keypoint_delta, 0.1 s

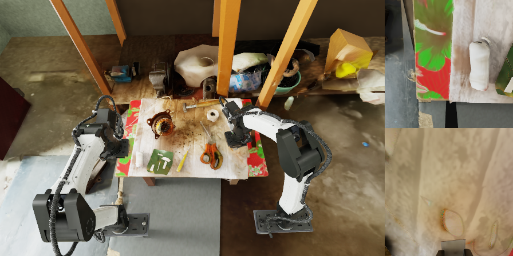R 177 878 427, 1 100 -2, 98 -1 18, 14. L -294 784 353, -1 99 17, 100 0 2, 20. Camera 916, -1 86 51, 100 2 0

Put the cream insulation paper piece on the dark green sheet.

R503469493502499501493499500 L500500500495500500504500500
